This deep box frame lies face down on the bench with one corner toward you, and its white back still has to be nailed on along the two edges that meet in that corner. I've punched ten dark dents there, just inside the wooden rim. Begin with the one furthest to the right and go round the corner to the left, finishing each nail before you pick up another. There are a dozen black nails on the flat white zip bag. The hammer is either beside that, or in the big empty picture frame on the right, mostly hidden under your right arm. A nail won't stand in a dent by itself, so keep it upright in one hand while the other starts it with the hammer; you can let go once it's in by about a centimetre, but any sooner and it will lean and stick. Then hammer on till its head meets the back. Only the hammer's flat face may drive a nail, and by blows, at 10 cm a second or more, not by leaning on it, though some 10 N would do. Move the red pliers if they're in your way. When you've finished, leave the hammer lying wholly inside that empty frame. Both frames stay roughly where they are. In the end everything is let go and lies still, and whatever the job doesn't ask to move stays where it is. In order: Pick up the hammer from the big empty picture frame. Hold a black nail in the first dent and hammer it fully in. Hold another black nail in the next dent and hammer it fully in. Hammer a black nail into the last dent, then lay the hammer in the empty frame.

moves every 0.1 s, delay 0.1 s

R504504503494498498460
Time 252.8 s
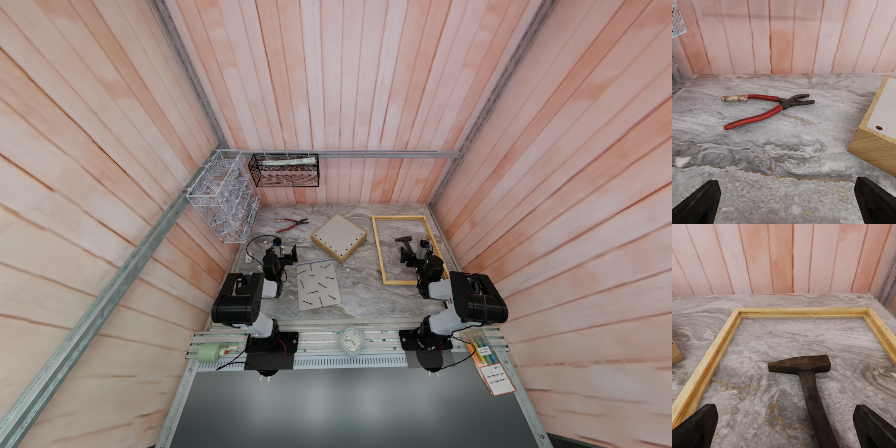C551 R598692377493524597600504506091 L445691379505524597600495496091

R509507505488496497460
R512507509483493496478
R510504511482491495500
R506510508480489495500
R503518503477488495500
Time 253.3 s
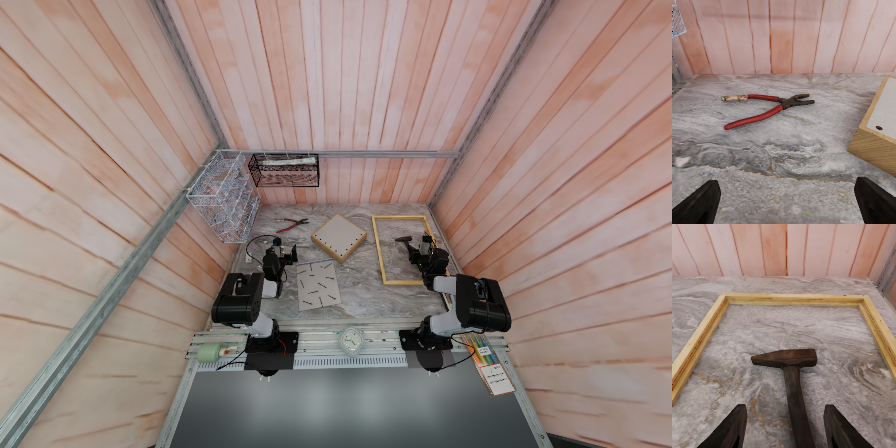C551 R604693380492538592600502508052 L445691379505524597600495496091

R503521501476488496500
R503521501476488496500
R500519498481491498500
R498520495482491498500
R497518494483492499500
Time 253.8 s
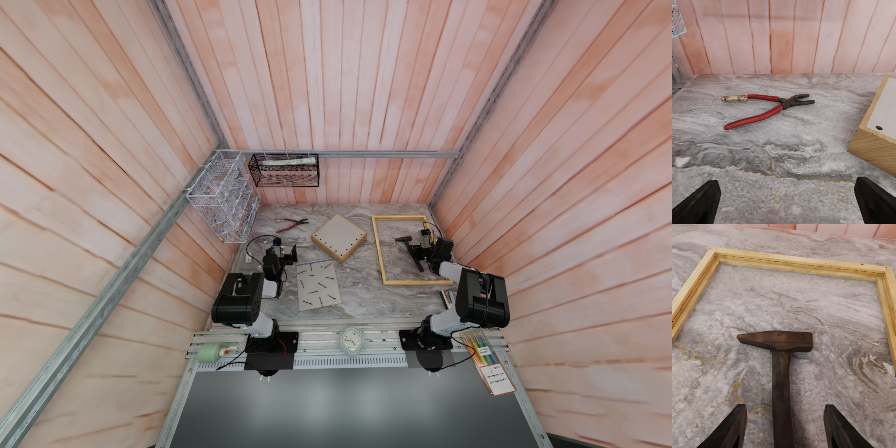C551 R607699382487561578598499518052 L445691379505524597600495496091

R499514498485492499500
R499508499490494499500
R497508497494495500500
R496509497496496501500
R497508500498497501500
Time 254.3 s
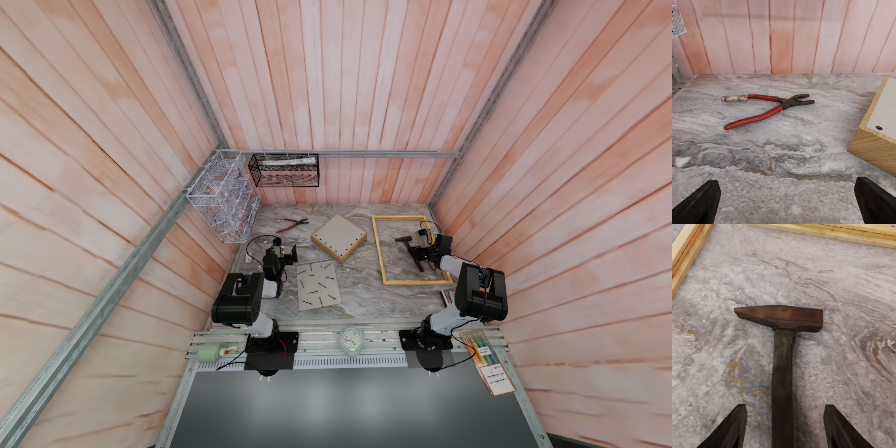C551 R608703381485571569597499523052 L445691379505524597600495496091

R497509501499498502500
R497505501
R498501502
R498499502
R497499501
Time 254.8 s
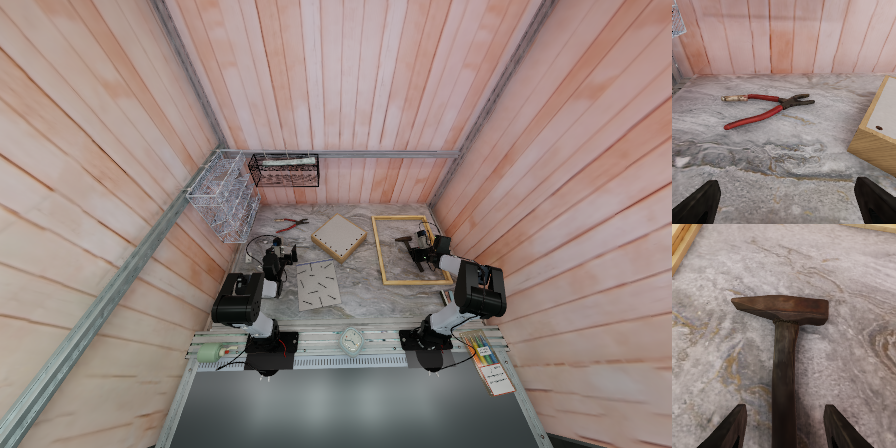C551 R608706381484572568597500523052 L445691379505524597600495496091

R497499501
R497499501
R497500501
R498500501
hold
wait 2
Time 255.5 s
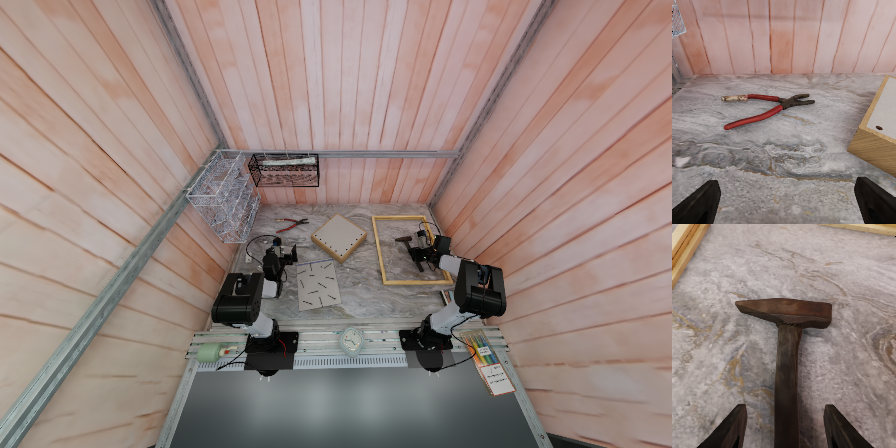C551 R607705382482571568597501524052 L445691379505524597600495496091

hold
R500506502
R499511504
R499514505500499499500
R499513504
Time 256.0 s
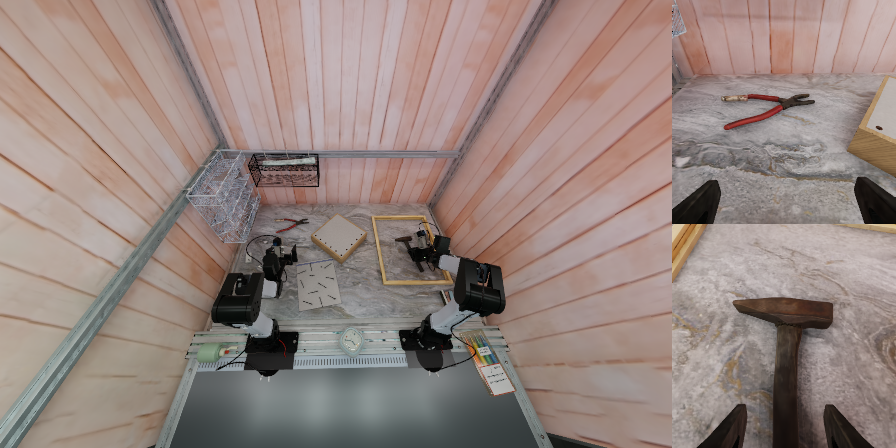C551 R607707382482571568597502524052 L445691379505524597600495496091

R500510503
R500508503
R499508502
R499509502
R499508501
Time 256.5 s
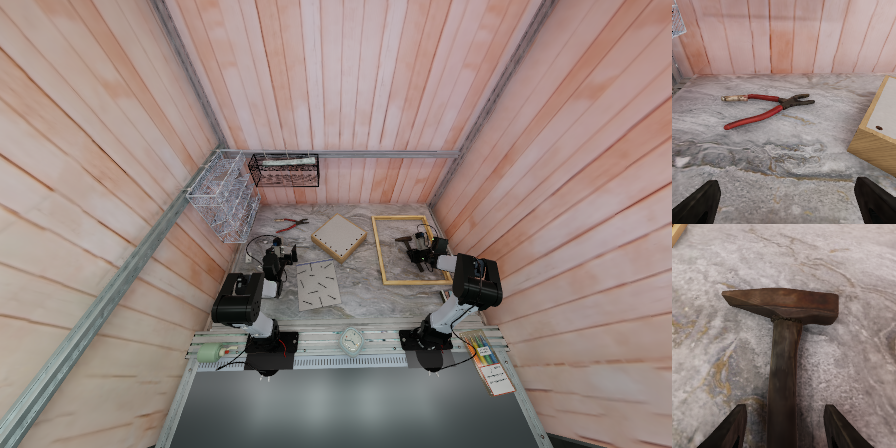C551 R607712383482571568597501525052 L445691379505524597600495496091

R499506501
R499503500
hold
hold
hold
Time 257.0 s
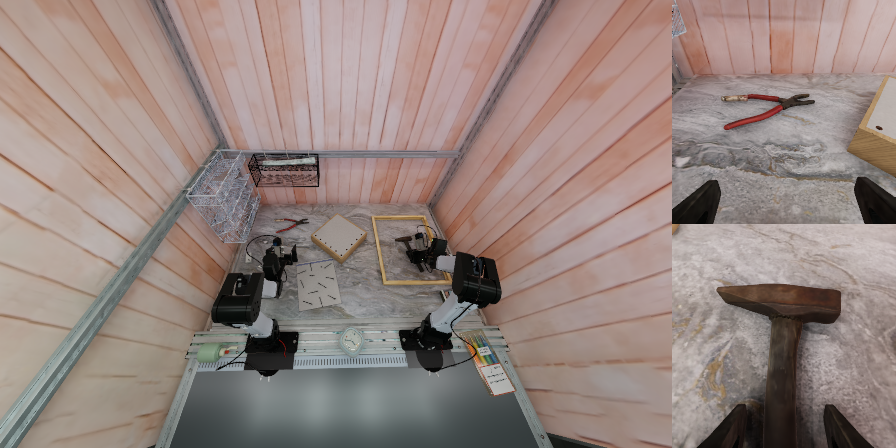C551 R608713384482571568597501525052 L445691379505524597600495496091

R499501499
R499501499
hold
hold
hold
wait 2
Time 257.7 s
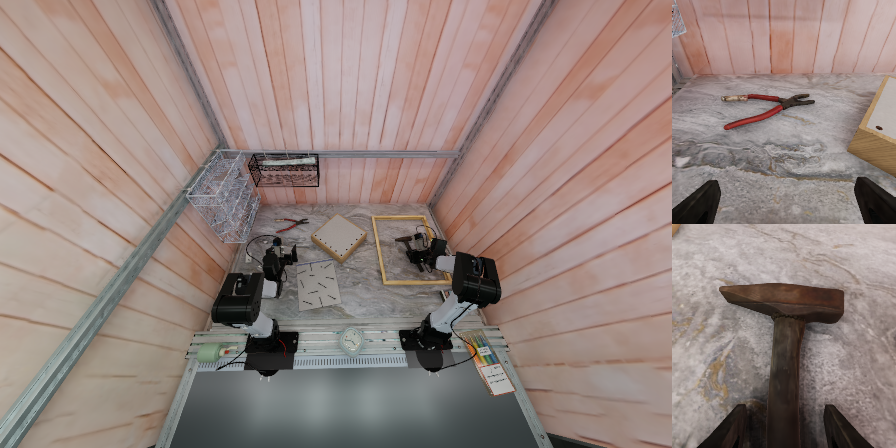C551 R607713383482571568597501525052 L445691379505524597600495496091

hold
R501501500499501499460
R501501500499501500460
R500500500499501500468
R500500500499500500480
R501500500499500500480
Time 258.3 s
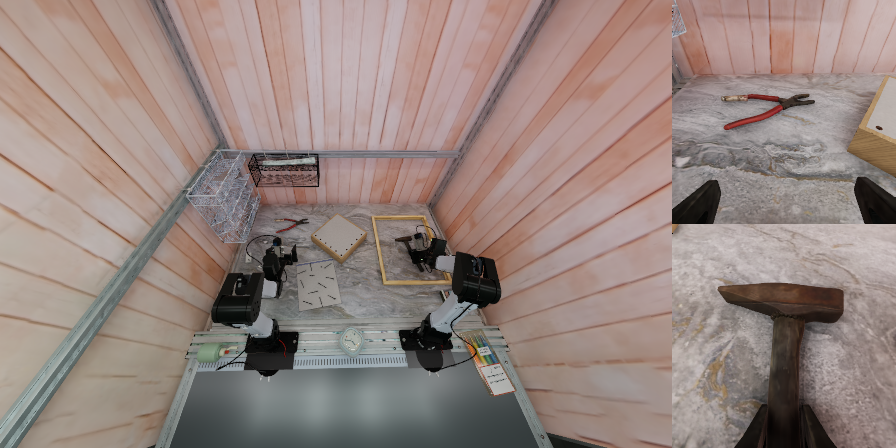C551 R607713384482571568597500525021 L445691379505524597600495496091

R500500500499500500480
R501489500500500500490 L509499496501506505465
R501477501501500500490 L517498491501513511465
R501464501 L525498487503518515480
R501451502 L530497483504522518500
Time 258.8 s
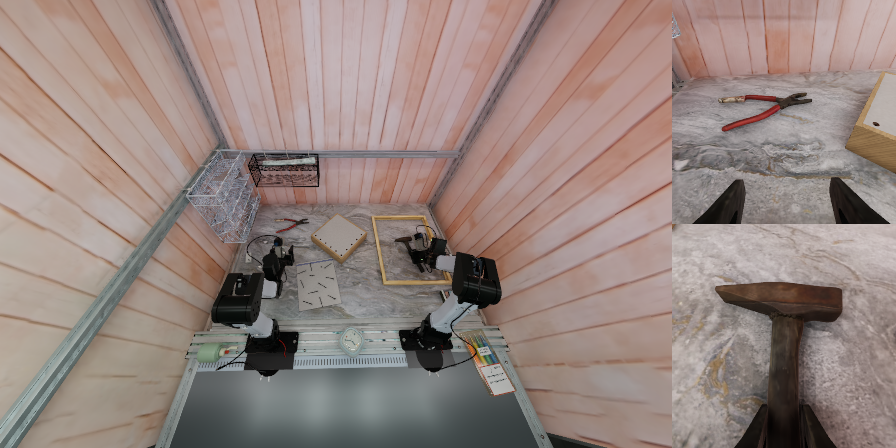C551 R607713382482574565597502524021 L447691378510525596599501489056

R496441505505492501490 L533496482505524519500
R492433509508484501490 L535493482507525519500
R481434507511478502490 L536493482508526519500
R469440501511473504490 L537496481508526519500
R460452493510472506490 L537497480508525519500
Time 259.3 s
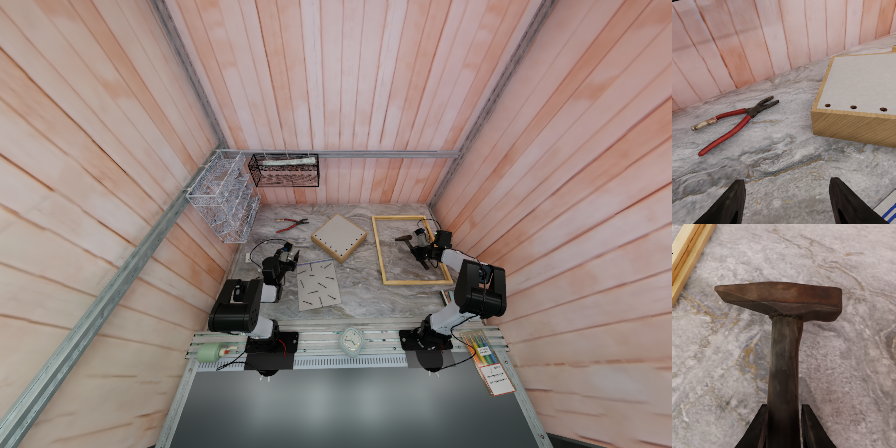C551 R604701379474577558593504536021 L457689373530523593591523465056

R455461489509471507490 L537497479509525519500
R451464490510470507490 L535497479510525519500
R449464491511470508490 L534498479511525518500
R449462492512470509490 L534500478511525517500
R450461493512470509490 L535500477512525517500
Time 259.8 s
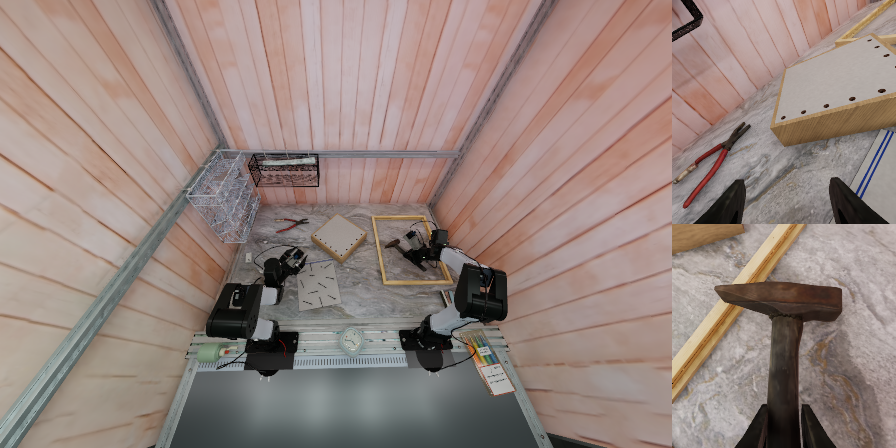C551 R589700370455578543578511562021 L468688368550521584572545447056

R450461492512471510490 L535499477513525516500
R450462490511471511490 L535498476514525515500
R450465488510471512490 L534498476515525515500
R450467486508472513490 L533497476516525514500
R449469485507472513490 L533497477517524513500
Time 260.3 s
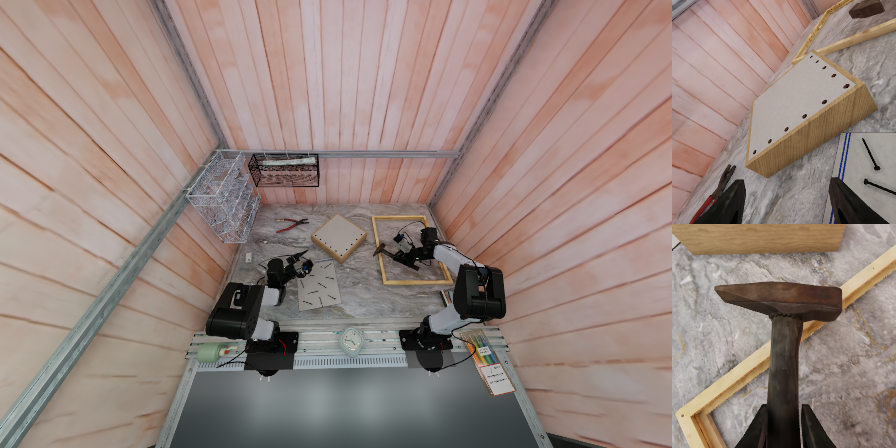C551 R576697365442576529557512581021 L478687362566519573548563440056

R449472484505472514490 L533497478517524512500
R449474482504472514490 L533497479518524511500
R450475481502473515490 L532496480519524511500
R450474480502473515490 L531494481521524510500
R450474480501474515490 L531493480521524509500
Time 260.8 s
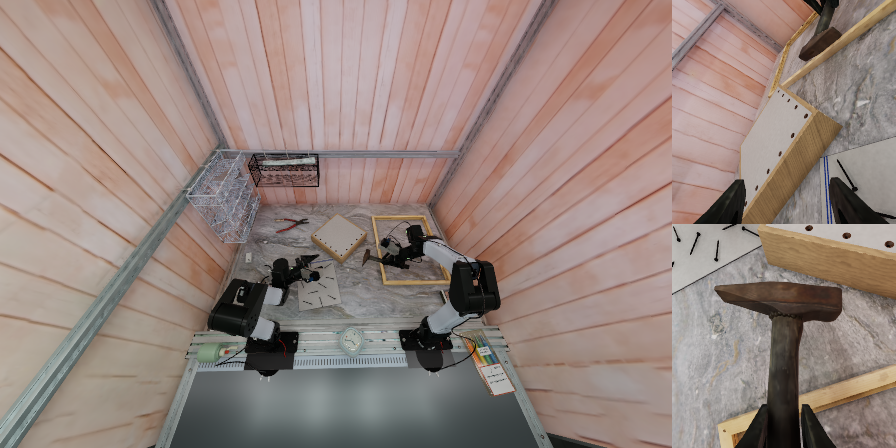C551 R558695358433574507524513596021 L491687355582517555520581445056

R450474479500474516490 L531494480521523508500
R452474478499476516490 L530495480521523507500
R463475483498482515490 L522496484516517504500
R468475484498485515490 L519497485514515503500
R471475486497486514490 L517497486513514502500
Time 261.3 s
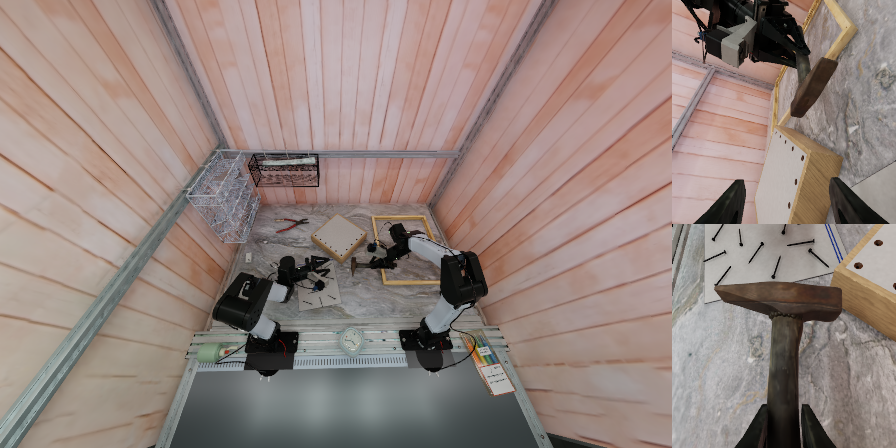C551 R545694352431572488497514599021 L500685350591514539502592461056

R470475486497487514490 L517496487512514502500
R471475486496488514490 L515497488511513502500
R478476488496492514490 L510497490507510501500
R484476491496495513490 L510499490506509501500
R487476494496498513490 L510500490506509501500
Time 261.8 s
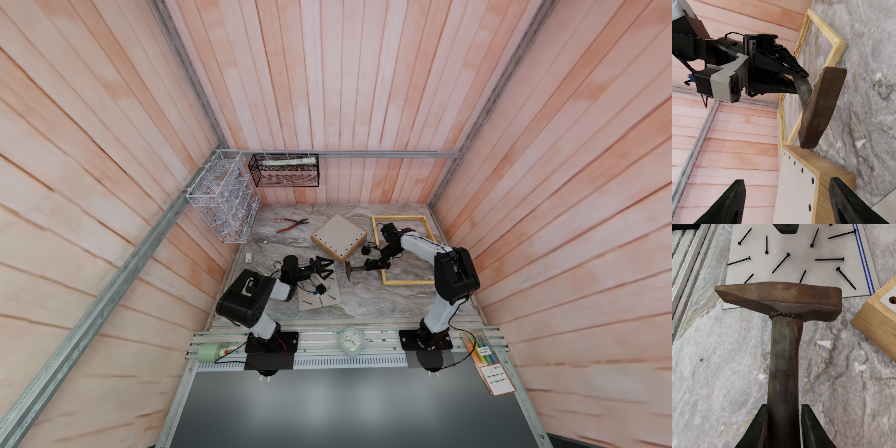C551 R540694349433571479484513598021 L504684347595512530496596473056

R488476495496499513490 L512501489506510501500
R488476495496499513490 L512500489506510501500
R488476495496499513490 L512500489506510501500
R488478496496499512490 L511500490506509501500
R490481496496499511490 L508501491504508501500
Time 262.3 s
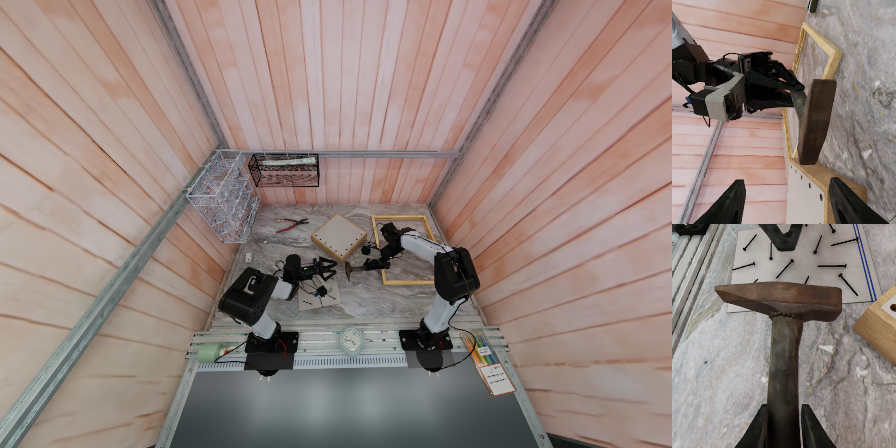C551 R539692349431569478483514598021 L507684345596511524494598481056

R492485496497500509490 L506502493502506500500
R494490497497500507490 L504502494500505500500
R496493498498500504490 L503503494499504500500
R498496499499500503490 L503502494499504500500
R499498500 L503501494499504500500
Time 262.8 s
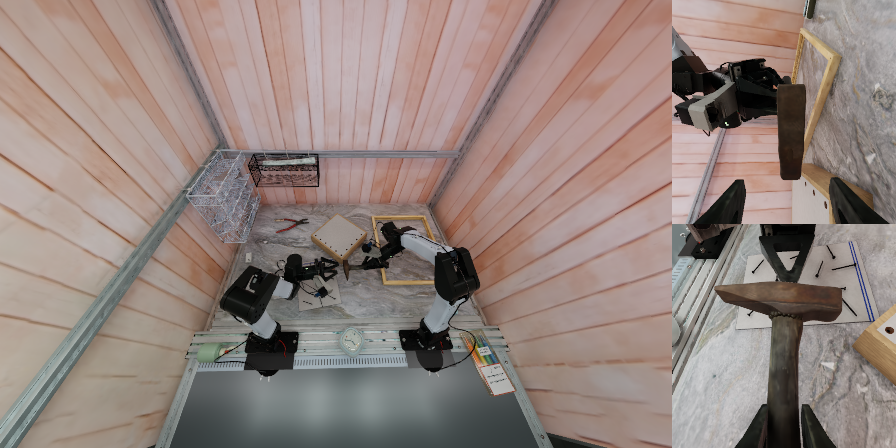C551 R537689348426563476481515597021 L508684345597511521493598484056

L503501495499503500500
L502502497
L500502498
L500502499
hold
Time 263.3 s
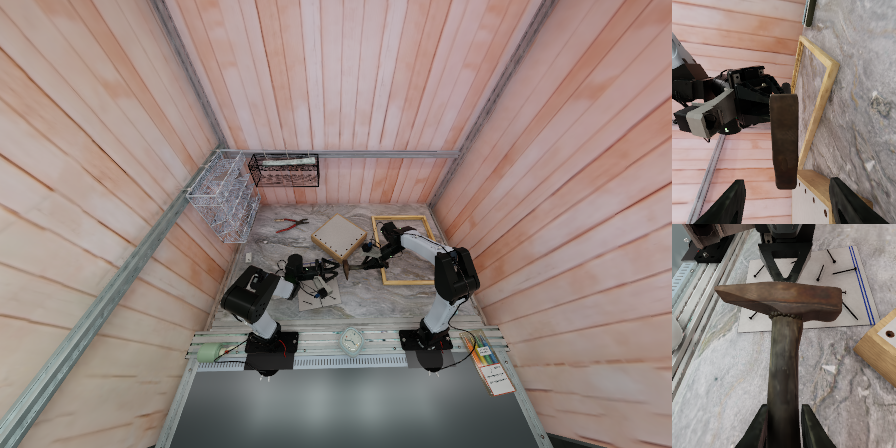C551 R536688348425562475481515597021 L509684343598511518492598484056

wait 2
L509501502500498501500
L516502503500497501500
L520502505500495501500
L516502509500493501500
L509499511500492501500
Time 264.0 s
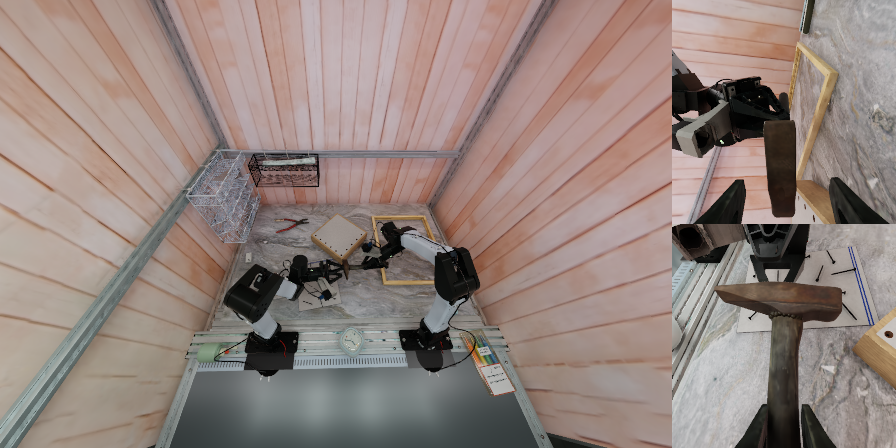C551 R536688348425562476481515597021 L515685341598512517490598484056

L507497512501493500500
L507497512501494500500
L508499510500495499500
L508500509499496499500
L507500509499496499500
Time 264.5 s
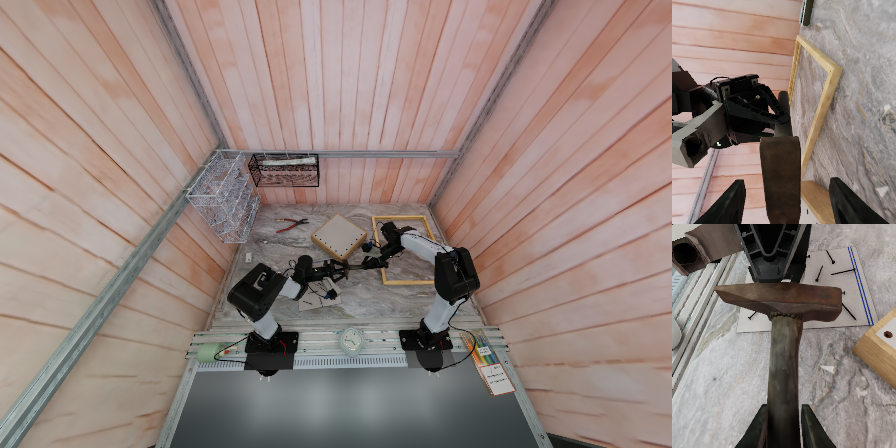C551 R536688348425562476481515597021 L518685343597513520490598485056

L507496509500496499500
L505495508501496498500
L502496507501496499500
L500497507500496499500
L499496506500497499500
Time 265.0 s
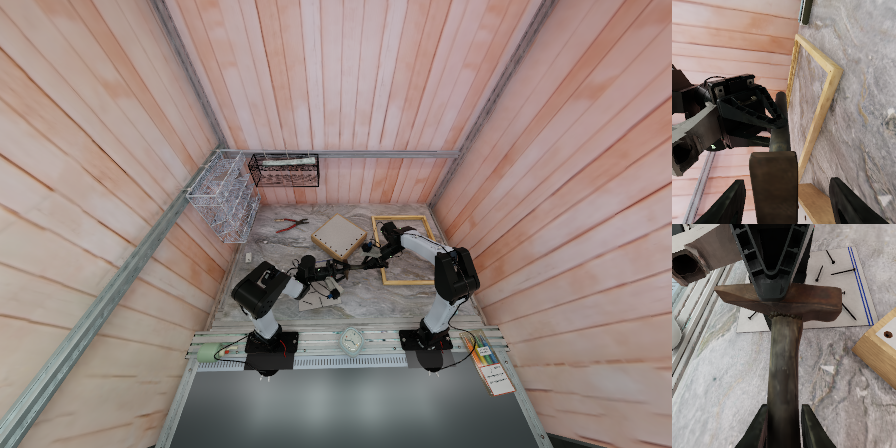C551 R536688348425562476481515597021 L520686344597513520490598484056

L499496506500497499500
L500496506500497499500
L500496505
L500497504
L499497502
